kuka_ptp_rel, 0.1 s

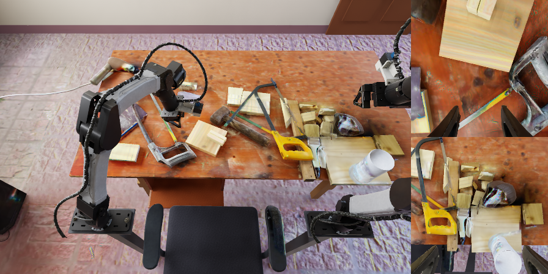R joints -12 78 98 -83 -6 -12, 281 -444 304, 46 0 -89, 2 -100 1, 93. L joints -29 123 107 -68 13 70, 363 151 92, -4 -24 -97, -98 18 -1, 47. Camera -194 34 858, 53 2 -85, 2 -100 -1

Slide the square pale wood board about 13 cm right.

L: PTP_REL {A1 -0.96, A2 1.44, A3 0.93, A4 -0.24, A5 -1.77, A6 1.28}
L: GRIP(45.9)
